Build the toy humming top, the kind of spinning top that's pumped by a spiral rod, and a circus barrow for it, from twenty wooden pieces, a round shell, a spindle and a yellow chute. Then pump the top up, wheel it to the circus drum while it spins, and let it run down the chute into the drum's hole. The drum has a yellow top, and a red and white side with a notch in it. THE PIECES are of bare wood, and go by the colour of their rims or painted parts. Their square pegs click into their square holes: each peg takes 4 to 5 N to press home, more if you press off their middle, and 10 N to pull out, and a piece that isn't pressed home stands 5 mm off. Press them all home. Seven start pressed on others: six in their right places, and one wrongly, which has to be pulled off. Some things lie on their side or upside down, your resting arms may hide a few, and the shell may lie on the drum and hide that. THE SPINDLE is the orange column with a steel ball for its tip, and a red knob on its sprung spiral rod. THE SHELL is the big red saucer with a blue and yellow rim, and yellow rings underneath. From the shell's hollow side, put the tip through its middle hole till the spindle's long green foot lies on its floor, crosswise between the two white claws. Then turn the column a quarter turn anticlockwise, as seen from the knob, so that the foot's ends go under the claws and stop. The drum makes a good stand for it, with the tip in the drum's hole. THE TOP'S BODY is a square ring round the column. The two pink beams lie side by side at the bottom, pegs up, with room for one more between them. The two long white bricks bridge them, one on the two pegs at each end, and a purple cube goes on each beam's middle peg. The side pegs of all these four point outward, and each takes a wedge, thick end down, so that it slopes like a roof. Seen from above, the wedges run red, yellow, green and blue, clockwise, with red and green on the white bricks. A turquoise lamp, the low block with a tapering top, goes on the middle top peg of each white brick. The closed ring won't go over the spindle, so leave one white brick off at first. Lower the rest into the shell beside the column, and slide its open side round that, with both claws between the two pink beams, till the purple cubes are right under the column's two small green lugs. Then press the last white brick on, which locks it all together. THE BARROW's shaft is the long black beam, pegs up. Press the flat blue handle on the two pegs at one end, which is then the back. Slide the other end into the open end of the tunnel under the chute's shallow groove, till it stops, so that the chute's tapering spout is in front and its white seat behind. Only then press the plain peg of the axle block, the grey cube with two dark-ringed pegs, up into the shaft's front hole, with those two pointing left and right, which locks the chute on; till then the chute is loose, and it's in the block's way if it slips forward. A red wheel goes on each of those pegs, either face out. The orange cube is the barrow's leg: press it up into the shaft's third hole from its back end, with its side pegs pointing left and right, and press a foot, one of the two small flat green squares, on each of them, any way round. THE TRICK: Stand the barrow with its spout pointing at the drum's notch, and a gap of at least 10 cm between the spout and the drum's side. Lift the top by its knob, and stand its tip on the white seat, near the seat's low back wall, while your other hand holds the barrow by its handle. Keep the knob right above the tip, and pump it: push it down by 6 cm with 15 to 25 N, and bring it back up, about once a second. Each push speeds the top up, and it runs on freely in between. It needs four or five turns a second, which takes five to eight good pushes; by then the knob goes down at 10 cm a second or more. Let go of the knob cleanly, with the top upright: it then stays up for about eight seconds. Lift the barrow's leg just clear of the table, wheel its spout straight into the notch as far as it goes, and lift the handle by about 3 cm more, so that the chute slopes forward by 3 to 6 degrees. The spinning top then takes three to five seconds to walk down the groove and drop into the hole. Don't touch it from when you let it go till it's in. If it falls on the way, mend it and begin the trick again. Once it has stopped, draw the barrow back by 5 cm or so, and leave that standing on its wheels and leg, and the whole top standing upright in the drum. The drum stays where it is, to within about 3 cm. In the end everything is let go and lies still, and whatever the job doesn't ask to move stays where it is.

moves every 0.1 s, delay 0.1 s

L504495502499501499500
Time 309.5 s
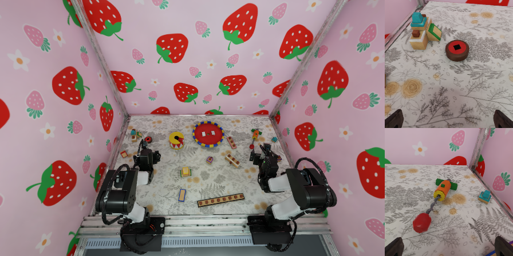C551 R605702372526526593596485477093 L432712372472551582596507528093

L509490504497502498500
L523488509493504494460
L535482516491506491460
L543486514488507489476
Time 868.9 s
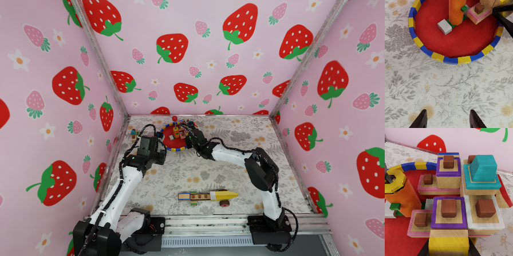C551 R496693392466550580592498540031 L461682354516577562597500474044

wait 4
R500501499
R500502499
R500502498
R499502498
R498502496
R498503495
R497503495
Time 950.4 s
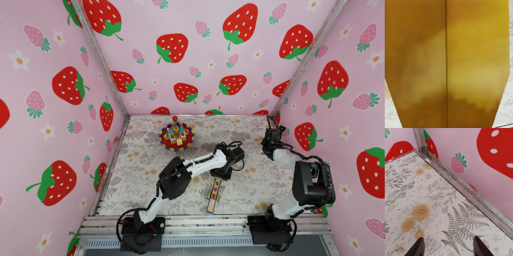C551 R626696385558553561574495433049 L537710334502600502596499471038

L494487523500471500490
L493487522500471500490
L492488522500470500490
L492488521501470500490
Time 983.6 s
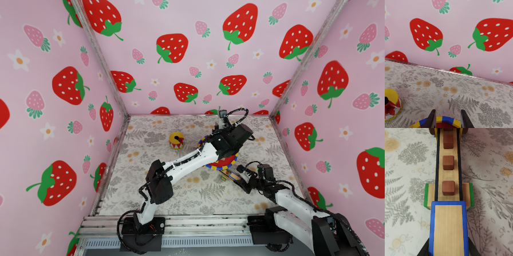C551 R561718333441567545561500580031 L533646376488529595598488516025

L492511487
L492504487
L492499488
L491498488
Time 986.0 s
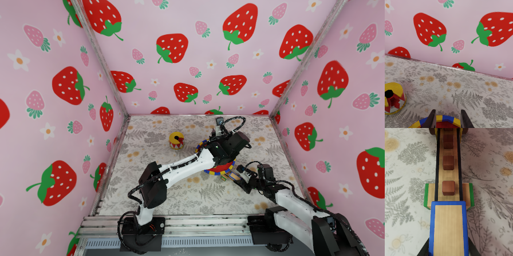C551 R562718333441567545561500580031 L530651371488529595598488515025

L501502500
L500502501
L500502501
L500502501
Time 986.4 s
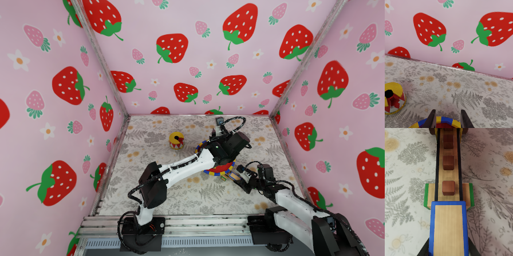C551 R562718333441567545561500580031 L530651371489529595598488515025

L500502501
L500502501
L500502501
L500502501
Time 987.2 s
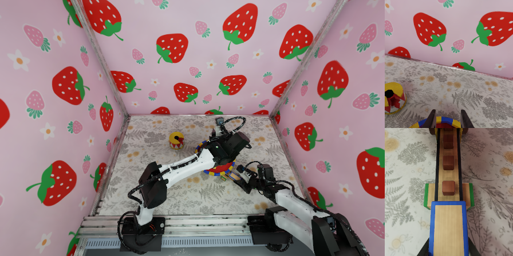C551 R562718333441567545561500580031 L530651371488529595598489515025

hold
hold
hold
hold
hold
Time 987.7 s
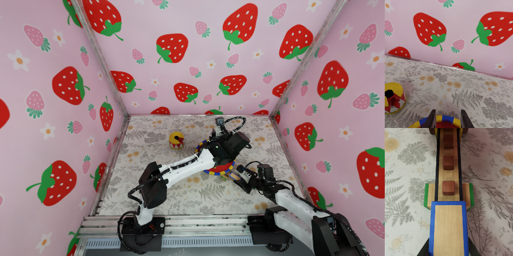C551 R562718333441567545561500580031 L530651371488529595598489515025

hold
hold
hold
hold
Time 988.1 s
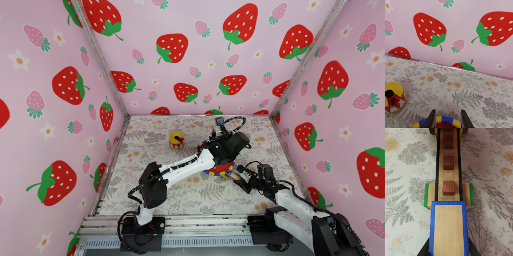C551 R562718333441567545561500580031 L530651371488529595598489515025

hold
hold
hold
hold
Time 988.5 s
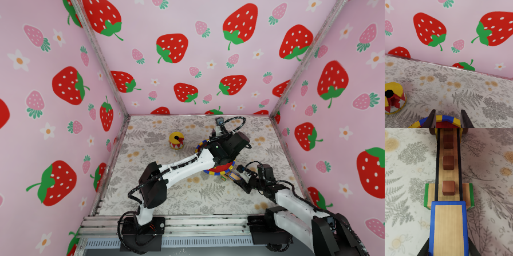C551 R562718333441567545561500580031 L530652371488529595598489515025

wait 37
L500504500
L501508499
L501511499
L500514500
L500514500
L500512500
L500509500
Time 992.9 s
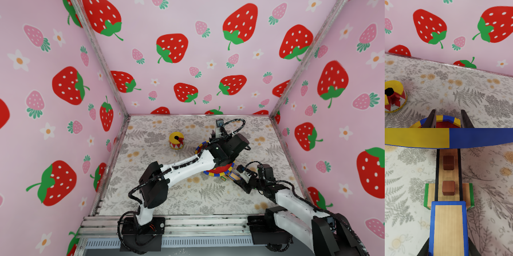C551 R562718333441567545561500580031 L530655371488529595598490515025

L500508501
L500507500
L500506500
L500507500
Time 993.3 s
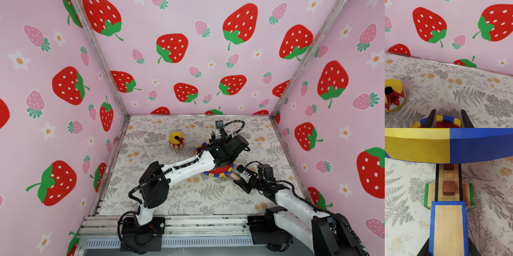C551 R562718333441567545561500580031 L530657371488529595598490515025

L500507500
L501508498
L503508497
L504508497
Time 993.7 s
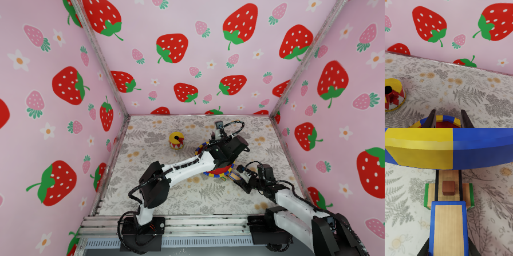C551 R562718333441567545561500580031 L530658371488529595598490515025

L505509496
L505509496
L504510496
L503509497
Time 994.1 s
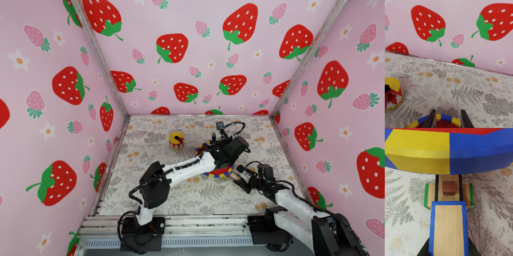C551 R562718333441567545561500580031 L531658370489529595598488515025

L502509498
L501509499
L501509499
L501509499
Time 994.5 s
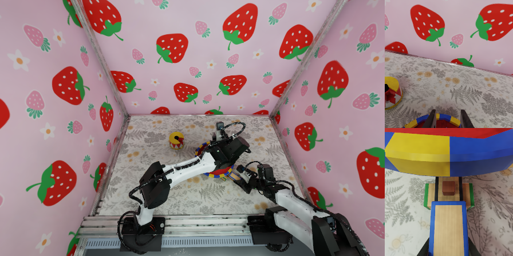C551 R562718333441567545561500580031 L532658370490529595598487515025

L500509498
L499509498
L499510499499500503490
L498510500498500503490
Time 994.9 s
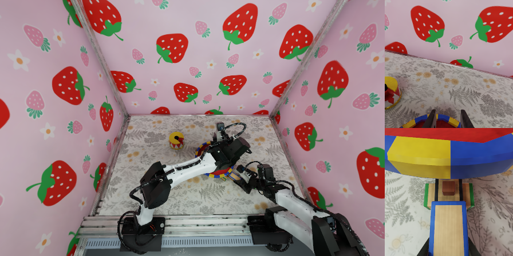C551 R562718333441567545561500580031 L532658370489527596598485515025

L499509500498500503490
L499510499497501504490
L499509499497501504490
L499509499497501504490
L499521498492503510490
L500532497487505515490
L500543496482506520490
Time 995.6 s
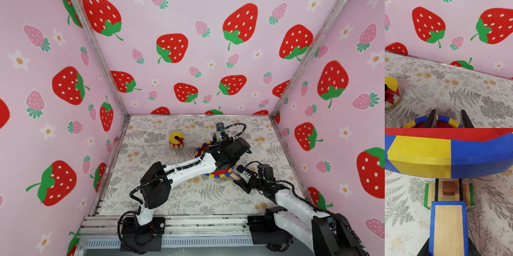C551 R562718333441567545561500580031 L532658369488527595598487516025

L501554495478508524490
L503564493474510527490
L502574491471511530490
L500572490473510528490
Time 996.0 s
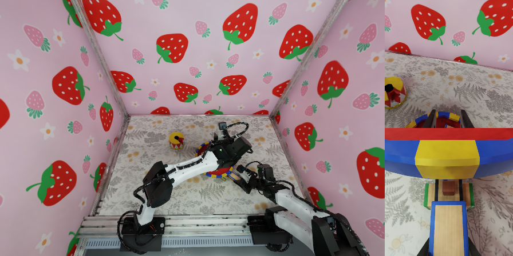C551 R562718333441567545560500580031 L533659370487532594599495515025

L497570490476509525490
L495569490477508523490
L496568490478508522490
L496568490478508521490
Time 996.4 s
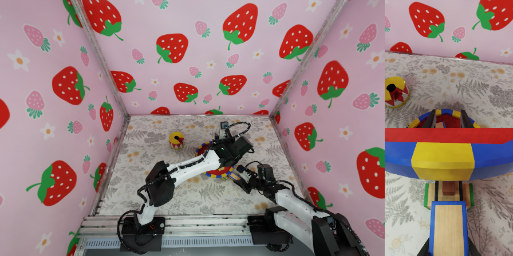C551 R562718333441567545560500580031 L533660369487534593599500514025

L497567491479508521490
L497567491480507520490
L497566491480507520490
L497565492480507519490
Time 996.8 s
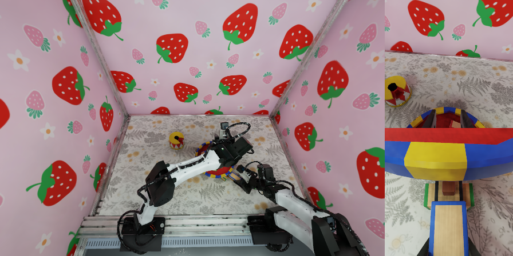C551 R562718333441567545560500580031 L533661369487535593599502513025

L497564492481507519490
L496563492481507518490
L496562492481507518490
L496562492481506517490
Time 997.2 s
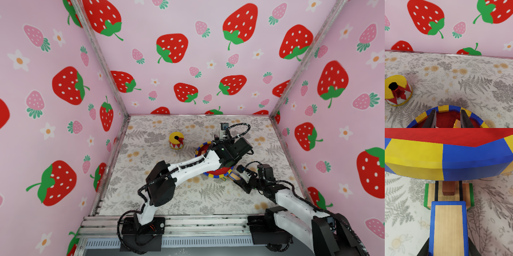C551 R562718333441567545560500580031 L533663369487536592599504513025

L497561492482506517490
L497559492482506516490
L496558493483506516490
L497557493483506515490
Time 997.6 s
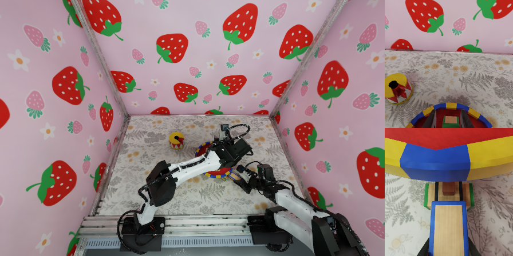C551 R562718333441567545560500580031 L533665369487538592599506512025

L497555493483506515490
L497554493484506514490
L497552494484505514490
L497551494485505513490
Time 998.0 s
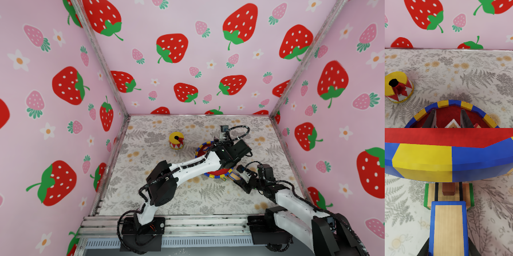C551 R562718333441567545560500580031 L533667368487539591599508511025

L497549494485505513490
L496548494486505512490
L497546494486505512490
L497544495487505511490
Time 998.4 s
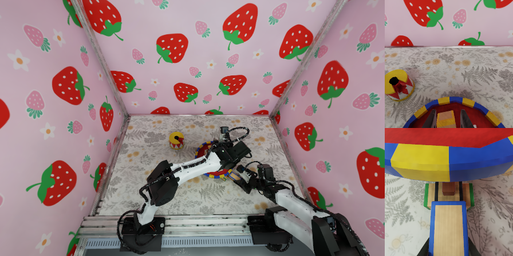C551 R562718333441567545560500580031 L533670368486540591599510510025

L498543495487505510490
L498540496488504510490
L498539496488504509490
L498537496489504508490
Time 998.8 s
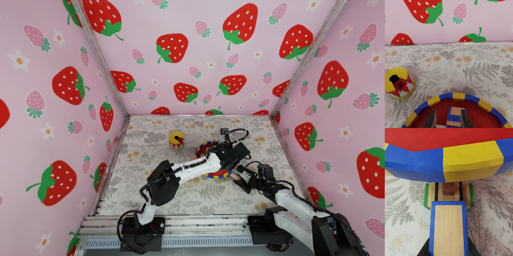C551 R562718333441567545560500580031 L532673368486542590599513509025

L497535496489504508490
L497534497490504507490
L500518500495502502490
L502502504501501496490
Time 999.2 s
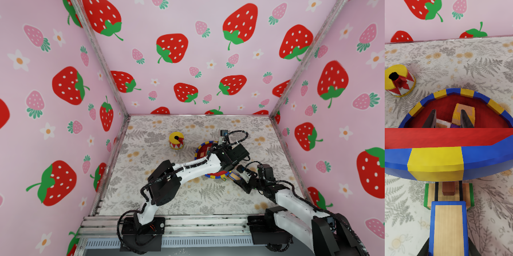C551 R562718333441567545560500580031 L532677367485543589598515509025

L504486507506500491490
L505472509510499487490
L502472508509499489490
L499474506506499492490
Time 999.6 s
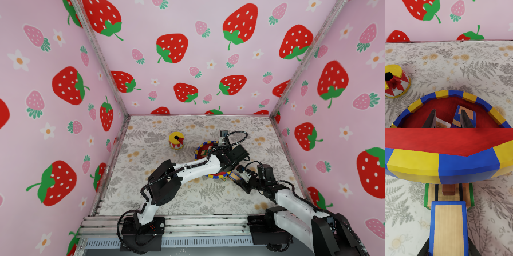C551 R562718333441567545561500580031 L534675369488540591599507510025

L496479504504499495490
L495483503502499497490
L495484502502499498490
L495485502
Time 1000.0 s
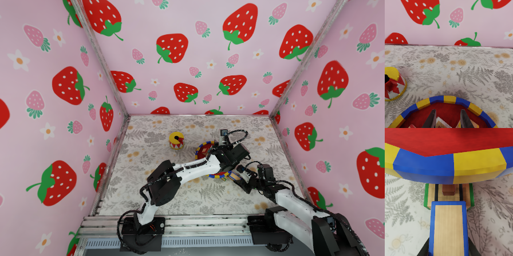C551 R562718333441567545561500580031 L534674369489538592599505510025

L495485502
L496488502
L497493502
L499497501
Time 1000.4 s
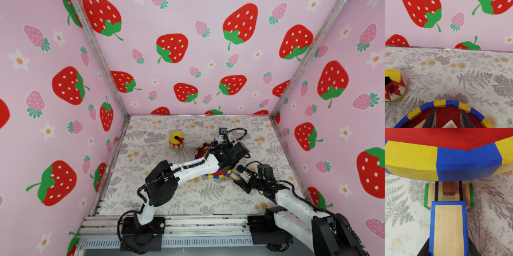C551 R562718333441567545561500580031 L533670369489537592599503511025

hold
hold
hold
hold
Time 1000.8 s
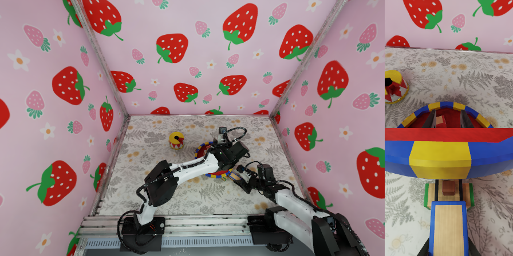C551 R562718333441567545561500580031 L533670370489537592599503511025

hold
L501502500
L501502500
L501502500
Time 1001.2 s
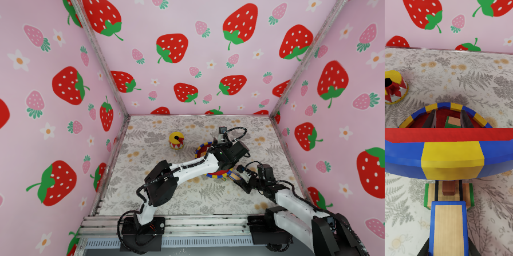C551 R562718333441567545561500580031 L533669370489536592599502511025

L501503499
L501503499
L501503500
L501503500
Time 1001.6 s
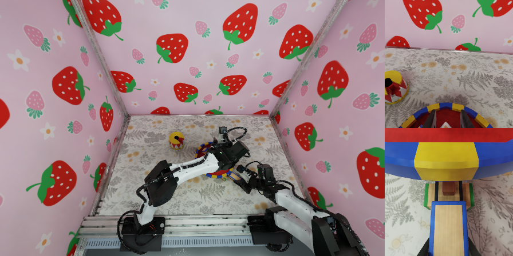C551 R562718333441567545561500580031 L533670370489537592599503511025

L501502500
L501502500
L501502500
L501502500
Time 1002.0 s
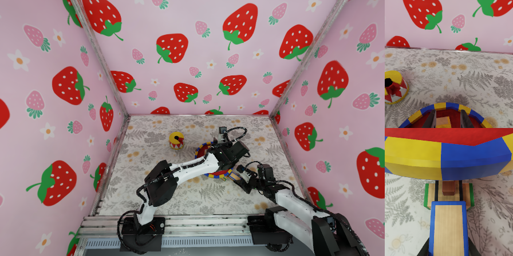C551 R562718333441567545561500580031 L533670370489537592599503511025

L501502500
L501502500
L501502500
L501502500
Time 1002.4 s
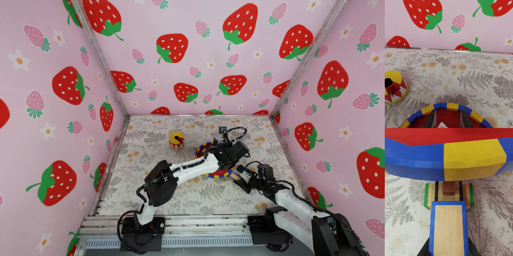C551 R562718333441567545561500580031 L533670370489537592599503511025

L501502500
L501502500
hold
hold
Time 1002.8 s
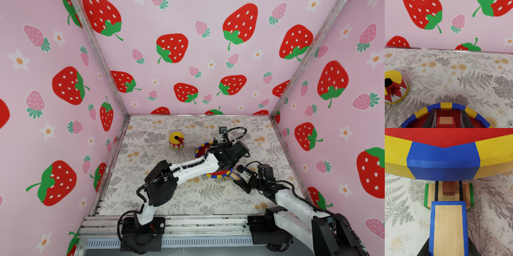C551 R562718333441567545561500580031 L533670370489537592599503511025

hold
hold
hold
hold
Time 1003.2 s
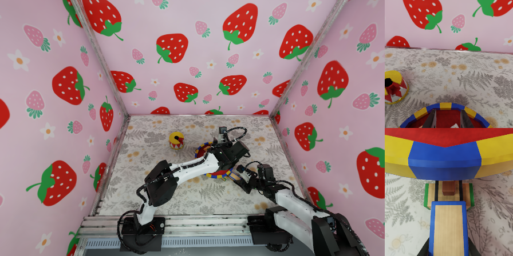C551 R562718333441567545561500580031 L533670370489537592599503511025

hold
hold
hold
hold
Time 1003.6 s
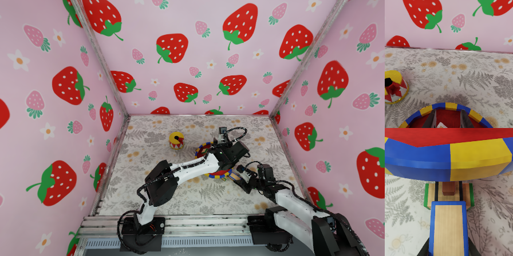C551 R562718333441567545561500580031 L533670370489537592599503511025

hold
hold
hold
hold
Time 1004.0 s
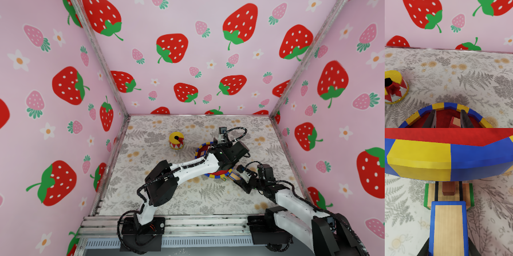C551 R562718333441567545561500580031 L533670370489537592599503511025

hold
hold
hold
hold
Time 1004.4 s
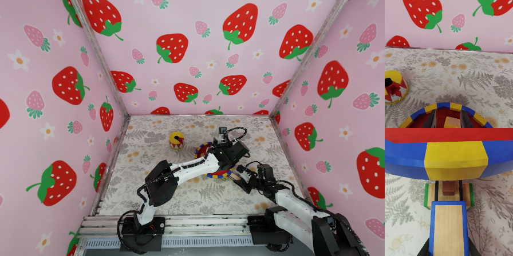C551 R562718333441567545561500580031 L533670370489537592599503511025

hold
hold
hold
hold
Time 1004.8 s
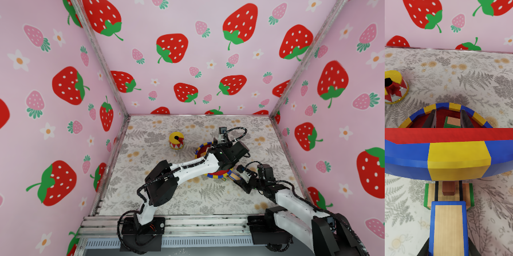C551 R562718333441567545561500580031 L533670370489537592599503511025

hold
hold
hold
hold
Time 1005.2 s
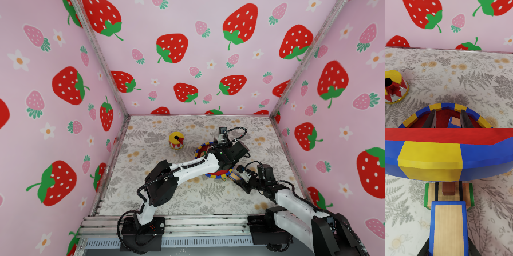C551 R562718333441567545561500580031 L533670370489537592599503511025

hold
hold
hold
hold
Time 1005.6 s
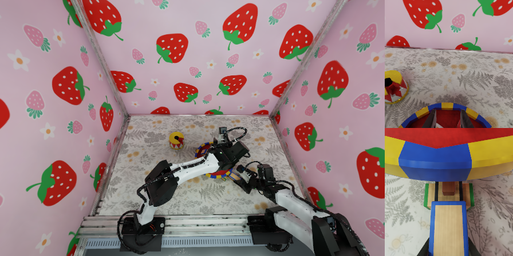C551 R562718333441567545561500580031 L533670370489537592599503511025

hold
hold
hold
hold
